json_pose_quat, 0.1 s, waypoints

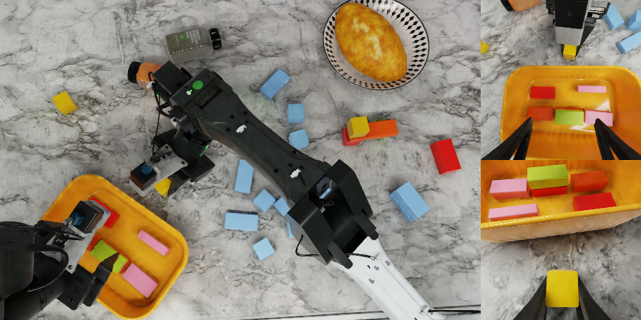R 304 127 15, -49 51 -71, 73 69 0, 29. L 196 222 116, 46 -28 -84, -60 -80 -6, 76. Camera 152 -3 749, 25 -1 -97, -6 -100 0
{"right": {"position": [0.304, 0.127, 0.015], "rotation": [0.352, -0.366, -0.848, -0.151], "gripper": 0.029}, "left": {"position": [0.196, 0.222, 0.116], "rotation": [0.062, 0.907, -0.313, 0.275], "gripper": 0.076}}

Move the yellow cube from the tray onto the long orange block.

{"right": {"position": [0.319, 0.126, 0.061], "rotation": [0.320, -0.354, -0.857, -0.195], "gripper": 0.000}, "left": {"position": [0.221, 0.230, 0.131], "rotation": [0.064, 0.912, -0.319, 0.251], "gripper": 0.077}}
